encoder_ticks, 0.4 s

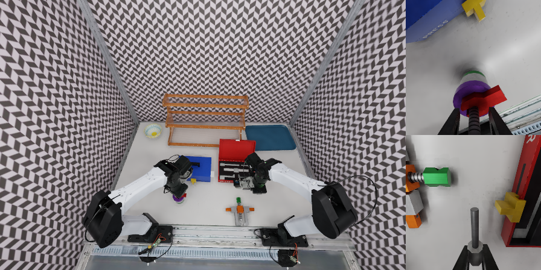R joints 28 82 49 -53 1 -64, 209 -195 64, 5 2 -100, 100 4 5, 15. L joints -36 73 49 -63 -1 -2, 170 187 97, 5 -3 -100, -55 -83 0, 34. Camera -139 46 908, 64 3 -77, 3 -100 -1
2370,2980,2601,1444,2058,1320,15,1640,2879,2611,1335,2034,2023,34

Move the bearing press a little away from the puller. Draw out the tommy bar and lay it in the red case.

2243,3232,2922,1342,2052,1226,0,1576,2824,2711,1248,2055,2015,34
